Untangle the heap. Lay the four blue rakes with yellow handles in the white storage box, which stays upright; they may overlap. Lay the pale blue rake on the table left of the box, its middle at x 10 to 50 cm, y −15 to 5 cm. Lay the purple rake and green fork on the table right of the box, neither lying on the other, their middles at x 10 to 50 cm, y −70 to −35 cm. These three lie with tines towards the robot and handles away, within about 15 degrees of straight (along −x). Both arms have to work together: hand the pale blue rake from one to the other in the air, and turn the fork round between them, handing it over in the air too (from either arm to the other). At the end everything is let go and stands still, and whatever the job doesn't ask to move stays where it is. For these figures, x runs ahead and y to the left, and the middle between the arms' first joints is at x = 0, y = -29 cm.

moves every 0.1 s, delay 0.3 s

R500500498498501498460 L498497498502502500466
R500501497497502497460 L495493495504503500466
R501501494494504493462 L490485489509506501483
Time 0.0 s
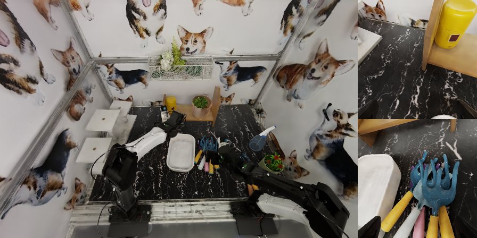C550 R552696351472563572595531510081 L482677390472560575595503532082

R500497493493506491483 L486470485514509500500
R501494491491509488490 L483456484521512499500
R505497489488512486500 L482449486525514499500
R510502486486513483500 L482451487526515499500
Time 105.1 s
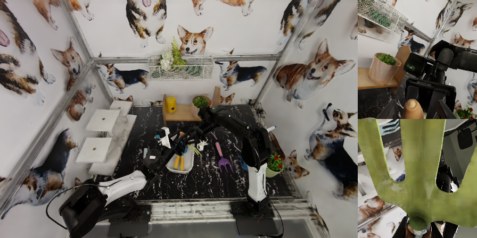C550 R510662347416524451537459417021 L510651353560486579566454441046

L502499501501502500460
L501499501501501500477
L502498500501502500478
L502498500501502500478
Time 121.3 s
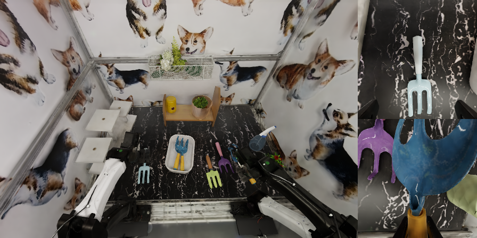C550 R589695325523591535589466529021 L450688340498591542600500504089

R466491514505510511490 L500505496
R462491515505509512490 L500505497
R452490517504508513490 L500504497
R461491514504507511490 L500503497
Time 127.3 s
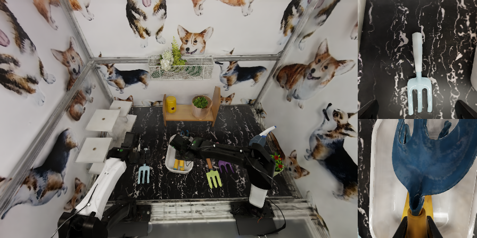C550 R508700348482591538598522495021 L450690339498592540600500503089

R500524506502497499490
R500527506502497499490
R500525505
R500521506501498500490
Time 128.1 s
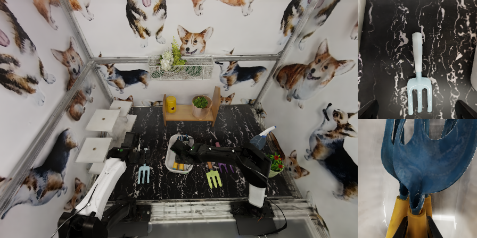C550 R507711348480590538597523498021 L450690339498592540600500503089

R508512502499499496509
R508507502500499496500
R508507502500499496500
R507507501500499496500
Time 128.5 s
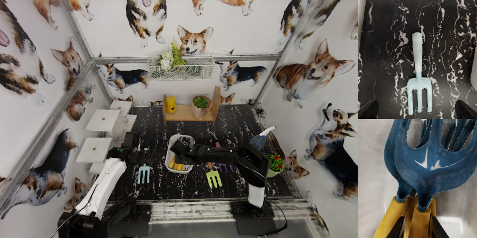C550 R506713348479590538597524498031 L450690339498592540600500503089

R508507502500499496500
R508507502500499496500
R508501502500500497500
R507494500499500497500
R507482500499500497500
R506470499499501497500
R505458501500501498540
R502448502501501500540
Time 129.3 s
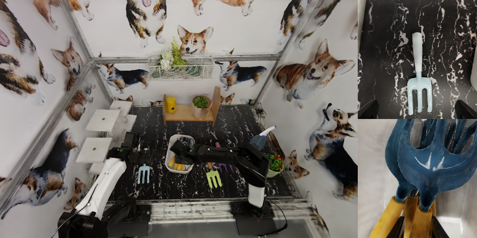C550 R507713348480590538597523498031 L450690339498592540600500503089

R504450502501501501540
R505456501501501500520
R507470499500501499511
R507480499
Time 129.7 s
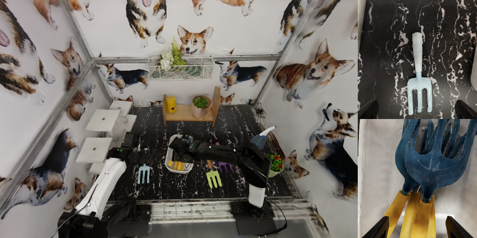C550 R506703348481591537598522498078 L450690339498592540600500503089

R507485500
R505485501
R503484502
R502483502
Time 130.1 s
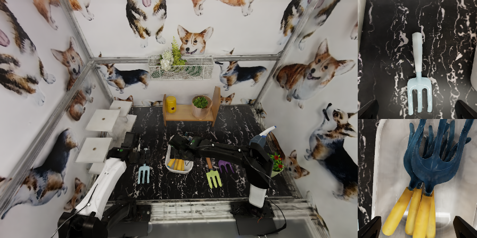C550 R507700348482591536598520498089 L450690339498592540600500503089

R502483502
R502483503
R502483503
R501483503
R501483503
R501483503
R501483503
R502483503
R501484503502500502500
R502488503
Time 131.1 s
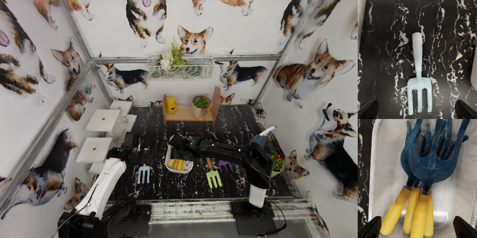C550 R507699348483592536598519498089 L450690339498592540600500503089

R502492502
R502494502
R502495502
R502495502
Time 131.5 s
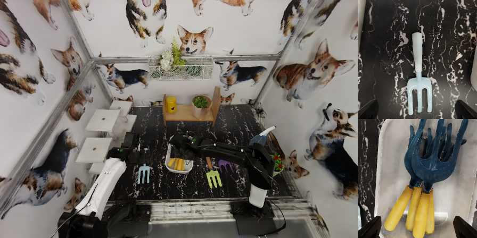C550 R507697348482591537598521498089 L450690339498592540600500503089

R502494502
R502494502
R502494503
R501494503
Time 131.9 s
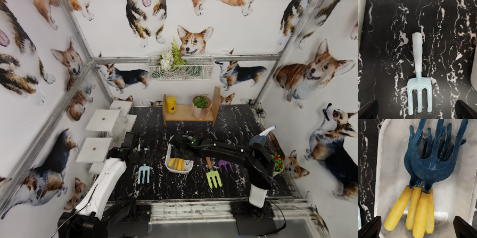C550 R507697348482591537598521498089 L450690339498592540600500503089

R502494502
R501494502
R502494502
R501494503
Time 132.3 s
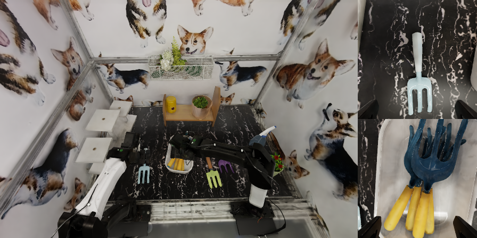C550 R507697348482591537598521498089 L450690339498592540600500503089

R501494503
R501494503
R501495502
R502495502
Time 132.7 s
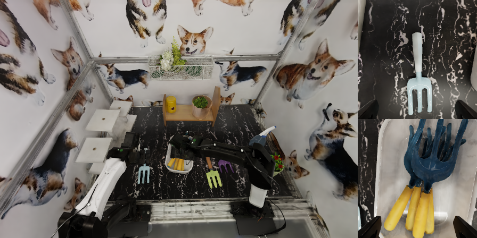C550 R507697348482591537598521498089 L450690339498592540600500503089

R501495502
R501495502
R501495502
done
